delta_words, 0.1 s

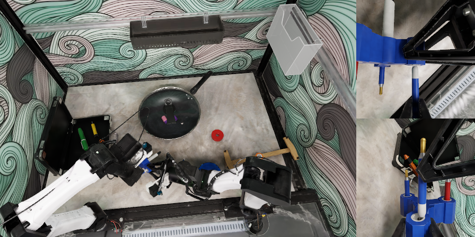R -131 829 267, -92 26 31, -6 -84 54, 24. L -174 792 231, 24 97 7, 76 -14 -64, 7. Camera 968, -2 86 52, 100 3 0

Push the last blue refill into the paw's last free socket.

R close 24 L right 3 down 3 away 3 tipleft 1 close 7
